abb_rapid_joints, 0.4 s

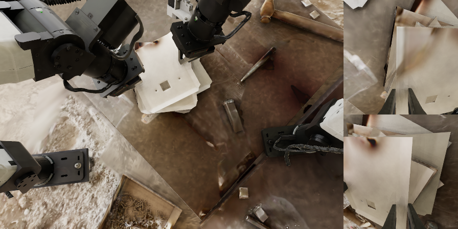R joints 43 100 70 -52 -17 26, 215 -52 80, -10 30 -95, 31 -90 -32, 16. L joints -51 86 51 -39 6 -74, 177 72 68, 9 -28 -95, 35 -89 30, 17. Camera -10 2 516, 21 -1 -98, -12 -99 -1
T_ROB_R: MoveAbsJ [43.4,100.4,69.9,-51.9,-16.6,25.6], vmax, fine, tool0;
T_ROB_R: g_MoveTo 16.4;
T_ROB_L: MoveAbsJ [-51.4,85.6,51.4,-39.5,5.8,-73.6], vmax, fine, tool0;
T_ROB_L: g_MoveTo 17.0;

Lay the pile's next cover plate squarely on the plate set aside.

T_ROB_R: MoveAbsJ [47.7,107.6,81.6,-47.9,-16.9,41.5], vmax, fine, tool0;
T_ROB_R: g_MoveTo 15.5;
T_ROB_L: MoveAbsJ [-35.6,87.8,58.8,-43.5,16.5,-42.3], vmax, fine, tool0;
T_ROB_L: g_MoveTo 15.9;
